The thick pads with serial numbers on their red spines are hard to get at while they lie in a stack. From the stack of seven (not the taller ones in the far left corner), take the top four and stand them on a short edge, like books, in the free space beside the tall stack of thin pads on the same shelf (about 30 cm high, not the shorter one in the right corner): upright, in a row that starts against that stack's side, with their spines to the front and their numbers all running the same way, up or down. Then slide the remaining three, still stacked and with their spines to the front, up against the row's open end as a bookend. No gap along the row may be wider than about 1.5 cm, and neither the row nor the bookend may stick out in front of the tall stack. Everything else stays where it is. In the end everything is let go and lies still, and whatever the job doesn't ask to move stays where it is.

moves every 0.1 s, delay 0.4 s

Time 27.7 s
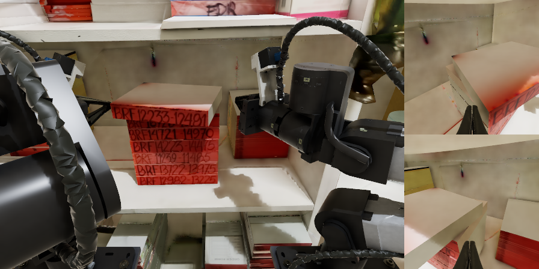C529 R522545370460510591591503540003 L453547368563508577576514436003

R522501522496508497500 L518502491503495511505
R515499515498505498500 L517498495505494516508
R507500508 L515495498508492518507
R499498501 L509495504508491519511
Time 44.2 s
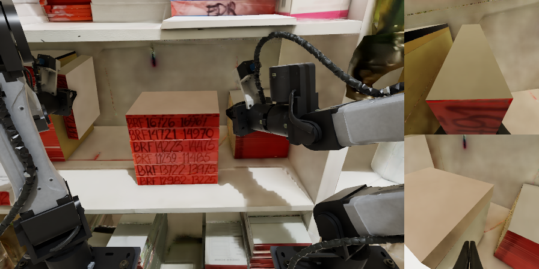C529 R516556381449529581584500554003 L405554415505509599599516494034

L498532489493496497490
L494528492495497499490
L491526495497498500490
L489524496498497502490
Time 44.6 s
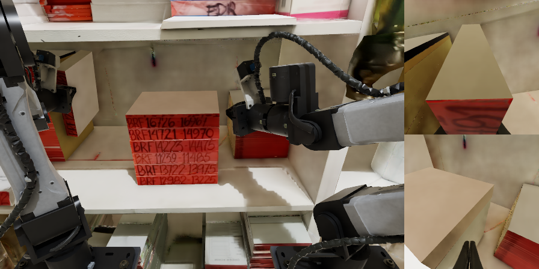C529 R516556381449529581584500554003 L406552413504508600598517495034

L489520496499496503490
L494516495500497503490
L497517494500498503490
L498529492496498499490
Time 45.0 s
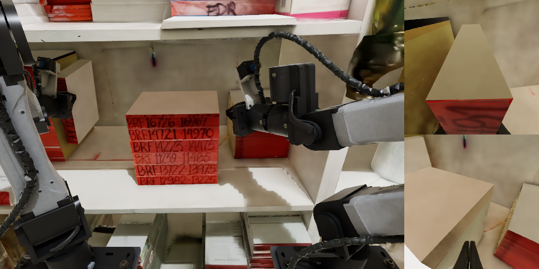C529 R516556381449529581584500554003 L405558412502513599599513496034

L500538489492498497490
L501544487490497495490
L502544486489497494490
L503544485489498494490
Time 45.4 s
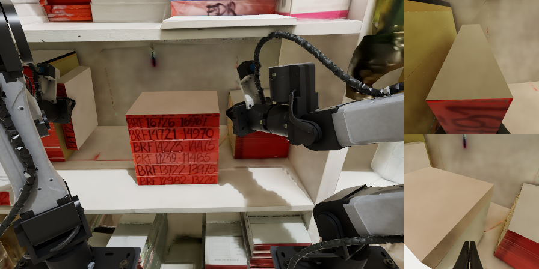C529 R516556381449529581584500554003 L404562412502516599599512496034

L505541485490498494490
L507539485490499494490
L507542484489499493490
L508544483488499493490
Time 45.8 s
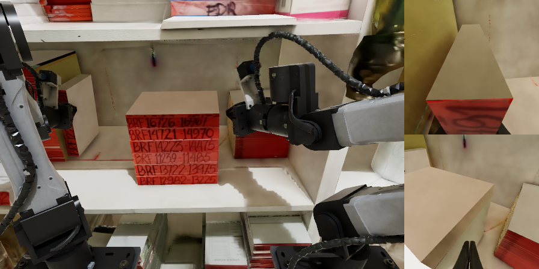C529 R516556381449529581584500554003 L403567412501521598600509498034

L509547482487499492490
L509550482486499491490
L510552481486499491490
L510551481486499491490
L510551481486499491490
L510551481486499491490
L510551481486499491490
L510551481486499491490
L509550482485499490490
L508549483485499490490
L508547485484499489490
L507545487484500489490
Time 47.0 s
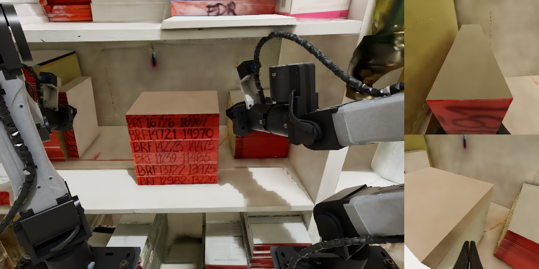C529 R516556381449529581584500554003 L403568411500521598600509498034

L507544488484500489490
L507544488484500489490
L506524494491500492504
L505505501498501495500
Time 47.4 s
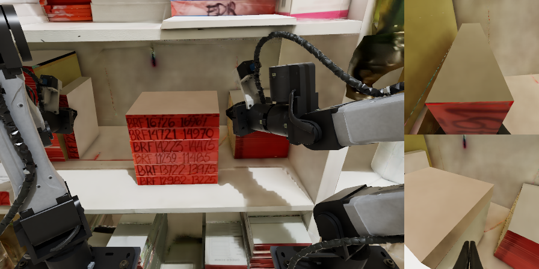C529 R516556381449529581584500554003 L404569410500519598599510498034

L506506500497501495514
L506506499497501495510
L506506491497501494507
L506504483497501493500
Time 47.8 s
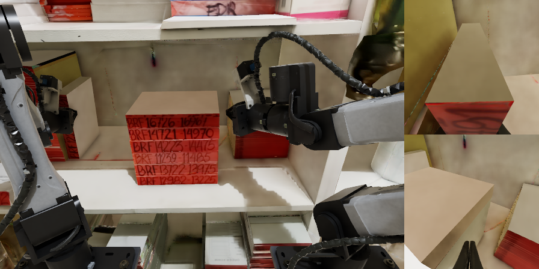C529 R516556381449529581584500554003 L404569410500519598599510498034

L508501470498501492500
L510494462499503493500
L512494467500504493500
L526497472497511493490
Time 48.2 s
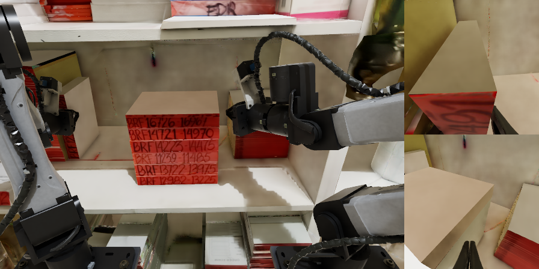C529 R516556381449529581584500554003 L404571408499521598600509499045

L538501475494517492490
L536502481494517492495
L541503483494519492489
L548507484492522491489
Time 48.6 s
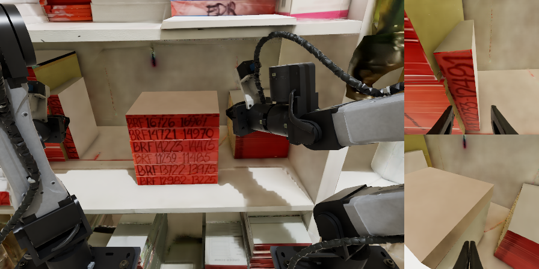C529 R516556381449529581584500554003 L403569397497519598600507502043

L547506485492521492493
L550501485494522493488
L554499487494523493489
L548497489495521494494
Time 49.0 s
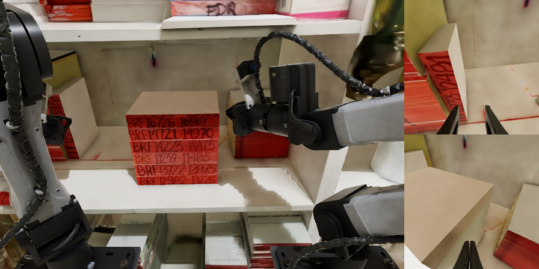C529 R516556381449529581584500554003 L411567391510521597599506488028

L551493490496522494492
L551490490496523495492
L547488491497521495500
L545486490497519495500
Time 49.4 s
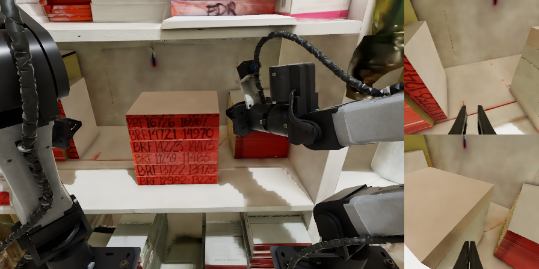C529 R516556381449529581584500554003 L423567387527525593596504472015

L541488490496517495500
L539488490496516495500
L532488491496514495500
L533484490497514496500
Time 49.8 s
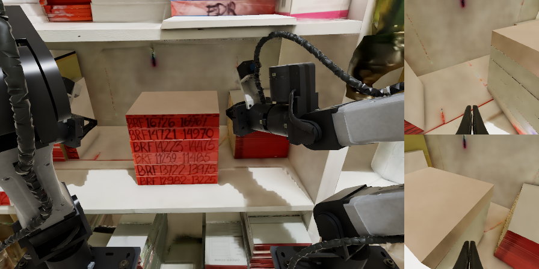C529 R516556381449529581584500554003 L435565385543526586589504455004

L537478489499515498500
L532480490499513498500
L522485491499509497500
L513492493497505495500
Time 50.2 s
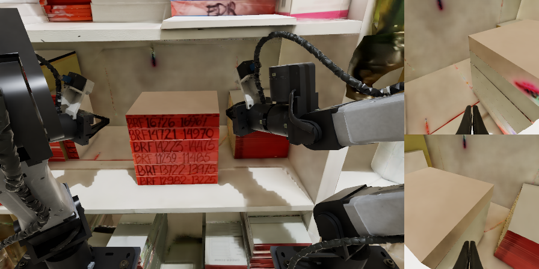C529 R516556381449529581584500554003 L443563383553528580583503444004

L511494493497504495500
L511493494497504495500
L511493494497505495500
L510494495497504495500
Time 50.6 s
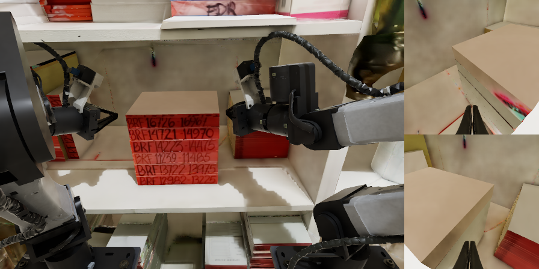C529 R516556381449529581584500554003 L449560382559528576578506438004

L507496496498503496500
L504499497498501497500
L502500499
hold
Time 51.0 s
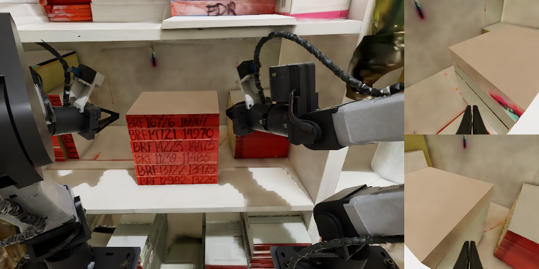C529 R516556381449529581584500554003 L450559381561528574577504436004

hold
hold
hold
R488501499500499500500 L510500500
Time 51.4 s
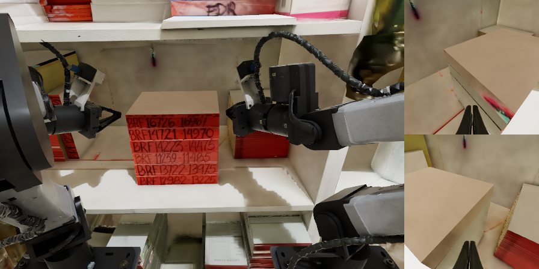C529 R516556381449529581584500554003 L452558380563527573575501434004

R476501498500497501500 L522501499501500500500
R467497494500492502500 L529502495500504498500
R467490492502490505500 L525504492499506495500
R464487482502483507500 L526502486497512491500
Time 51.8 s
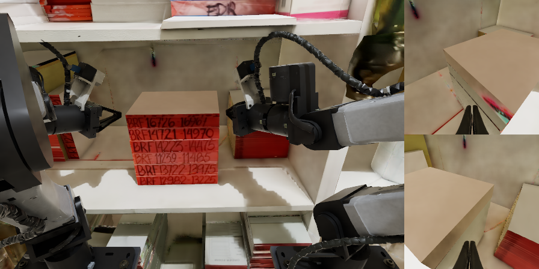C529 R515556381449529581584500554003 L452558380563527573575500434004

R455485470502475508500 L533500478498519489500
R454487456501474508500 L532501470497520488500
R452488442500474508500 L531502462497521487500
R453489444500474507500 L531502463496521487500
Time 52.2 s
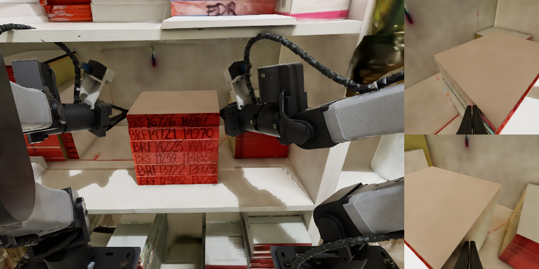C529 R512557382450530581585499552003 L457557379563526573576502435003

R456489442500476508500 L532501459497523486500
R460489445500480509500 L536500456498525485500
R462487448500481509500 L536499456498525484500
R466488455500481509500 L538498457497525483500
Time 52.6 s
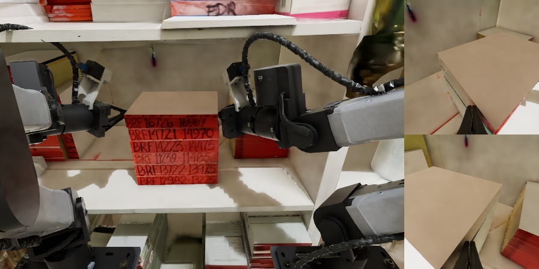C529 R510557377451530582586500551003 L456557379561526575578500437002

R480490477500490507500 L533499467498521486500
R492492493502497506500 L526500476499516489500
R506494498502500504500 L512501483499513491500
R519496500502503503500 L499502489499510493500
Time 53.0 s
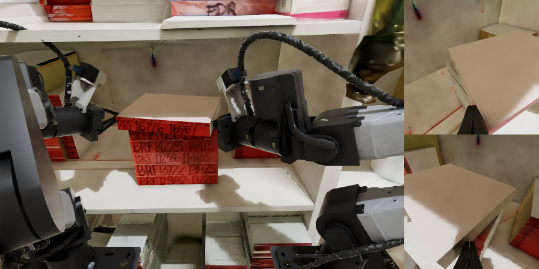C529 R507557366449531580584499554003 L453557376559529576578504438002

R531502502502506500500 L486501495500506496500
R537508513500509497500 L496501490502502503500
R535517523497510494500 L510497483505499510500
R527521525496508492500 L521495478506499513500
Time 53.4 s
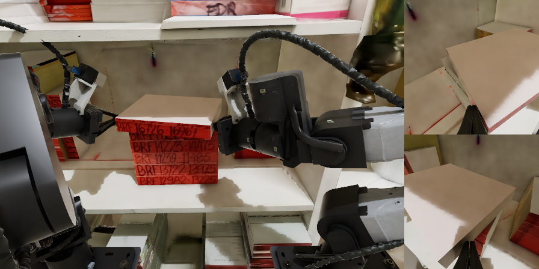C529 R507555364449529581585500553003 L454558373562529573575504434002

R524516524497506494500 L520500481504496514500
R522509524498505495500 L516505487500493512500
R519504521499504497500 L513509490497493508500
R520502521500505498500 L513508491500493510506
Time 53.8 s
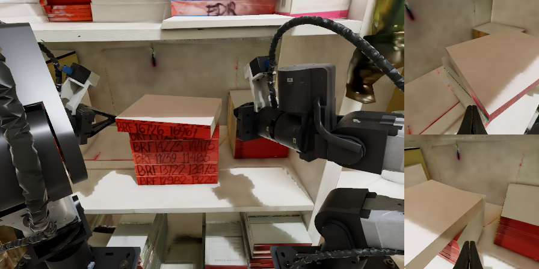C529 R520551370460523589591503540003 L453556370563529572574509433002

R521497522501506499500 L508506494503490514506
R514495516502504499500 L510505494507491517510
R505494509 L506503496510491518508
R497493502503498500500 L499505501512489518512
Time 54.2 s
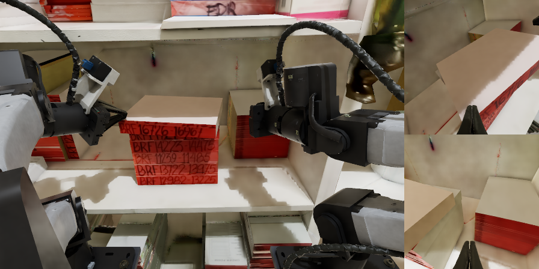C529 R531555378473529592596501528003 L461552364557531576571529435004

R496494501503497500500 L495505504515487519508
R496494501503498500500 L493503507517487519512
R497494501503498500500 L491501509520486519508
R498496501 L488498512522484519512
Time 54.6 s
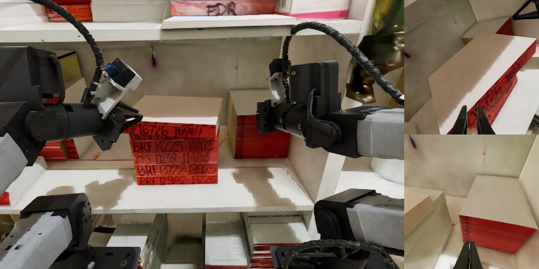C529 R536555382479530593597500522003 L470551359557530576562546436015

R498498501 L488496513523484519509
L490493513524483518513
L490491514525482517508
R500502500 L493490512524481515512
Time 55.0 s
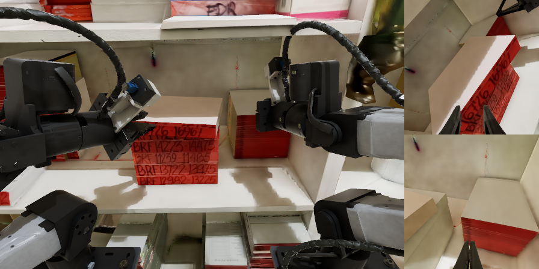C529 R535554382477528593597500524003 L475552355556527578550564442029

R500503500 L495489510523480513508
R500503500 L499492508521478512512
R500503500 L502496505519477512508
R500502499 L501498504517476512512
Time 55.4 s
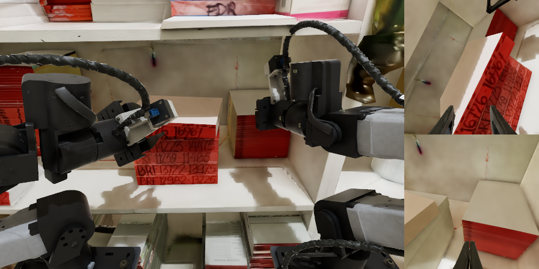C529 R535553382476527593597500525003 L479553355552520583536583457045

L500498503515475511508
L498497503513476509505
L498497502510478507500
L494495503508482502500
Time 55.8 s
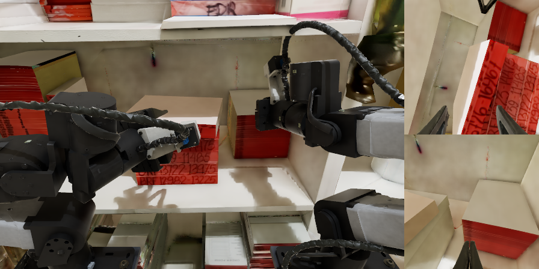C529 R535553382476527593597500525003 L485555354544512589522595476059

L492495503505485499500
L491497503504488499500
R501502500 L493500502502490500500
R501502500 L495503502502492502500
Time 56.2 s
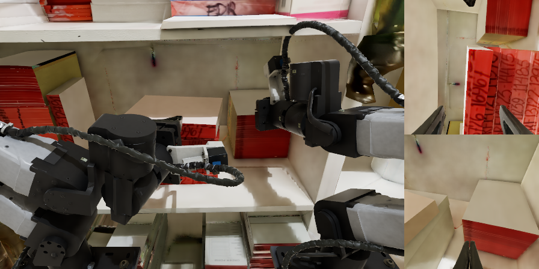C529 R535553382476527593597500525003 L490558354529506595505600492066

R501502500 L495505502502493503500
R501502500 L496504502502493503500
R501502500 L495504502501494502500
R501502500 L493502502501494501500
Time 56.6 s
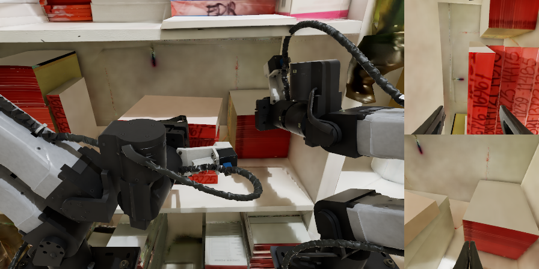C529 R534553382476527593597500525003 L491558354522503598503600496066

L491499502500495499500
L491499502500495499500
L491500502500495499500
L492500502500495499500
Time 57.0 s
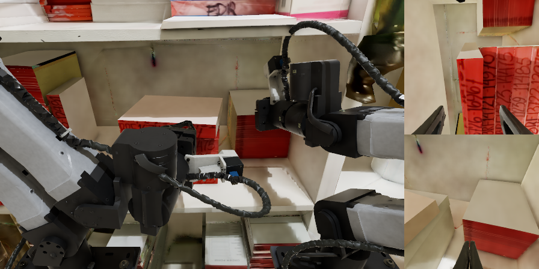C529 R534553382476527593597500525003 L492560354520503598497600497066

L492501502500495500500
L494501501500496500500
L495501501
L497500501
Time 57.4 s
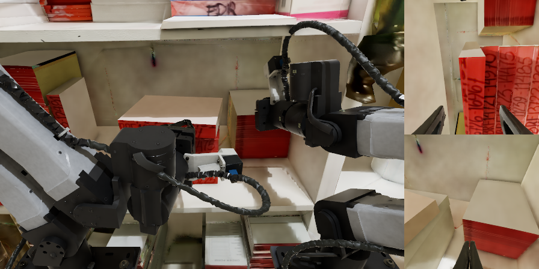C529 R534553382476527593597500525003 L492560354519503598497600497066

hold
hold
hold
hold
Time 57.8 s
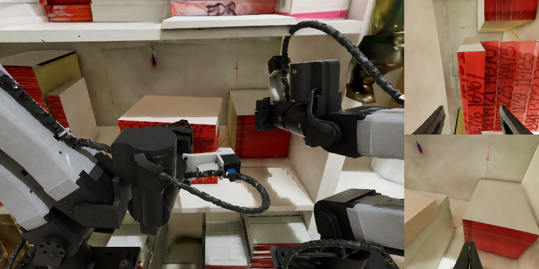C529 R534553382476527593597500525003 L490560354516503599497600497066

hold
hold
hold
hold
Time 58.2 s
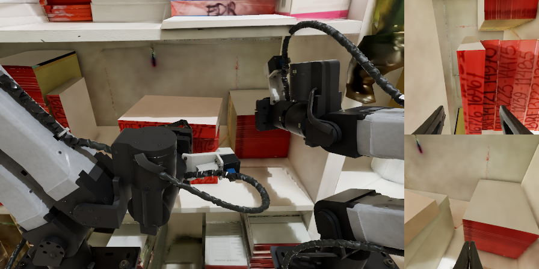C529 R534553382476527593597500525003 L490560355515503599497600497066

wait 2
L504501513501495499500
L506502527501490499500
L508501535502487499500
L510495533502489496500
L509489524503494492500
L507489518503496493500
L504494510502499497460
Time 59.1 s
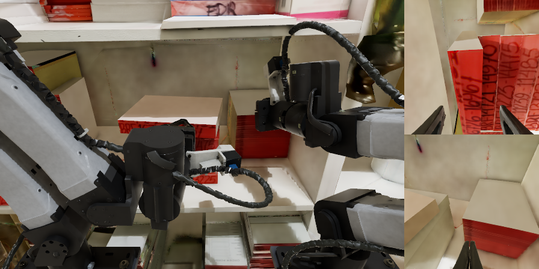C529 R534554382476528593597500525003 L490562360506503600494600497066

L503495505501500498460
L503497502501501499460
L502501502500501502468
L502500502500501502468
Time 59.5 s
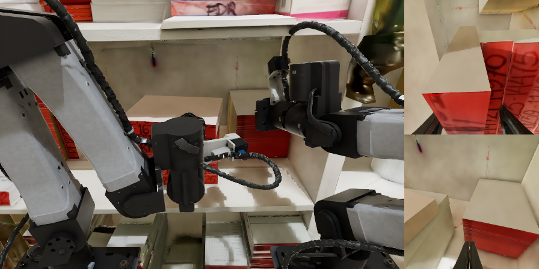C529 R534554382476528593597500525003 L492562367496502600498600498057

L502500502500501502468
L500490501501501502490
L498480500502501502490
L497475499
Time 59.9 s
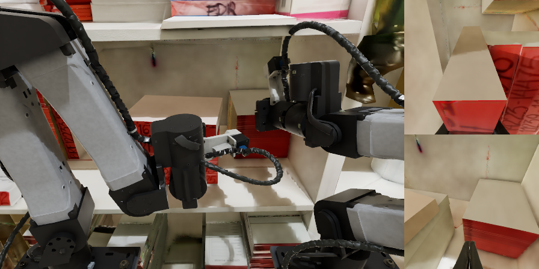C529 R534554382476528593597500525003 L492561368496501600500600499033

L496471498503501499490
L497475498503500496490
L500480499503500495490
L501484499503501495490
L501484499503501493490
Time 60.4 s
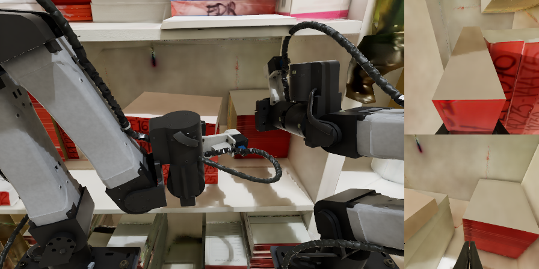C529 R534554382476528593597500525003 L491559368497501600495600499033

L501484499503501492490
L501484499503501492490
L501485499502501492490
L501487499502501492490
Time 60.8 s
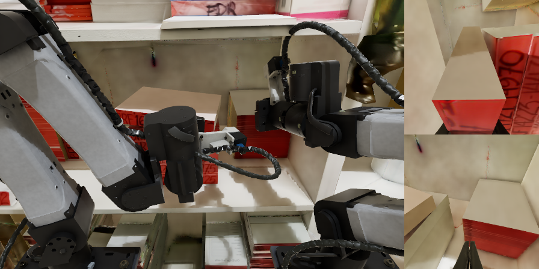C529 R534554382476528593597500525003 L491557368496500600491600499033

L501489499502501493490
L502492500501501494490
L502494500501500496490
L502497500
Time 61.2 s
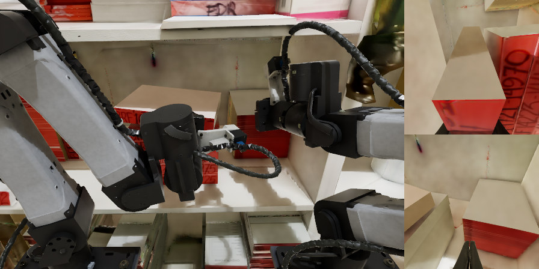C529 R534554382476528593597500525003 L491556368496499600493600500033

hold
hold
L501502500
L501503500
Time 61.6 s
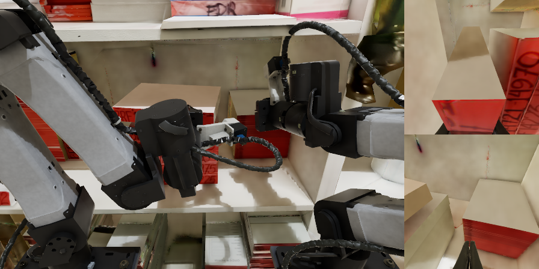C529 R534554382476528593597500525003 L491553368496498600499600502033

L491497508501501494490
L480491516502502486490
L472486522503504479490
L469486523504505476490
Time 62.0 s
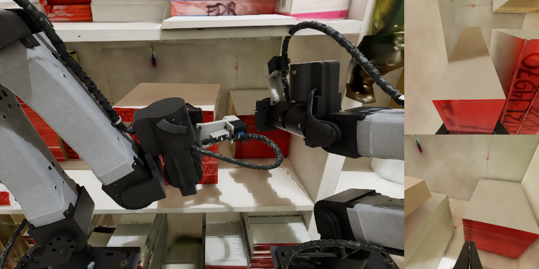C529 R534554382476528593597500525003 L491553368496498600500600502033

L475492521503509478490
L483495520502513480490
L485491518504515479490
L484486516505514478490
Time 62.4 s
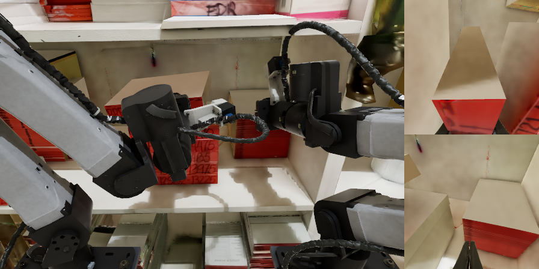C529 R534554382476528593597500525003 L483547373493495600517598506033

L491490510504512482490
L488485508505511481490
L484478508508511478490
L483473507509509478490
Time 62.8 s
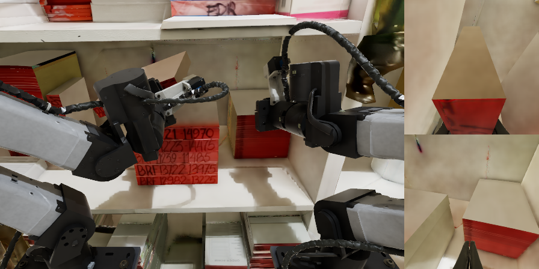C529 R534554382476528593597500525003 L472542380492492599537592510033

L476464506512507475490
L474456505515507474490
L479452504516508475490
L474445504519507474490
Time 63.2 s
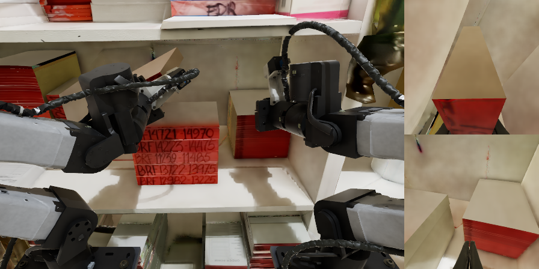C529 R534554382476528593597500525003 L466542385497494600548587507033

L473438505522507473490
L480436502523507477490
L477435504523506478490
L475437507524506478490
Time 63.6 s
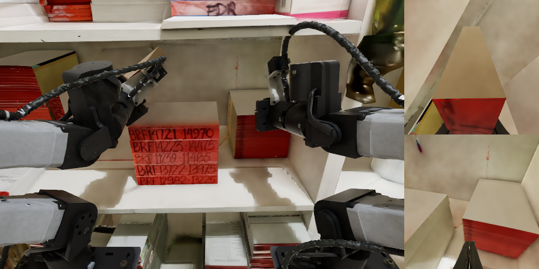C529 R534554382476528593597500525003 L457544389496498600560580504033

R486504500501493500500 L471442512522507478490
R472508500502485500500 L467445513522506478490
R472507500502485500500 L479438507525505483490
R479501500503489500500 L494426501530505490490
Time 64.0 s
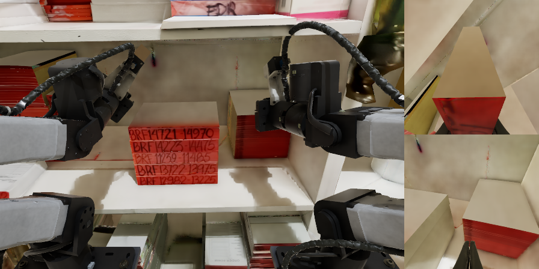C529 R534554382476528593597500525003 L448544393497500600573569502033

R488490500505494501500 L505415497533505496490
R493489500505496501500 L508410495535505499490
R495491499504497501500 L503412495534502501490
R495493499503498501500 L499415495533499501490
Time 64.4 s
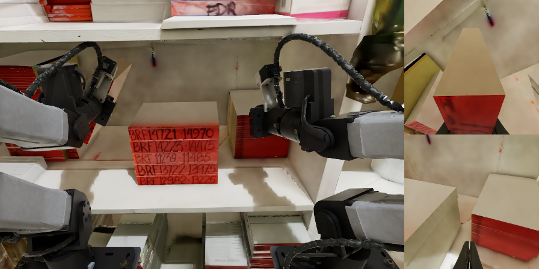C529 R530559383468531590594500533003 L436552398495512599585552498032

R496494499503498501500 L498418494532498501490
R497495500 L498421494531498502490
R488501500502494500500 L486437500526498498490
R478505499503489500500 L476456507520499493490
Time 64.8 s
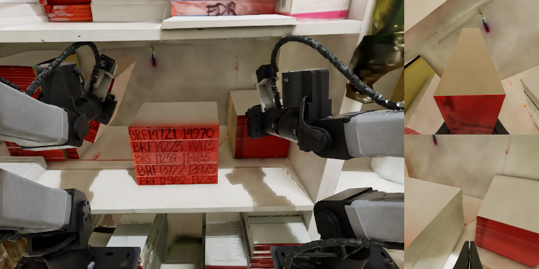C529 R528558383465529589593500536003 L439551398501510600587548494033

R476506499503489501500 L474473509514500492490
R475515498499489500500 L470489512509500489490
R476518498498490499500 L472494513508501489490
R480517498498491499500 L480491512508503491490
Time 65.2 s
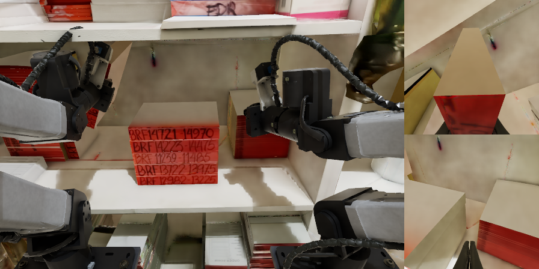C529 R526556382462526589592499540003 L438540399501498600588547500033

R488510499499495500500 L479492512508503491490
R494501499 L477492512508503491490
R497495500 L480489511509502493490
R498497500 L477493510508500495490
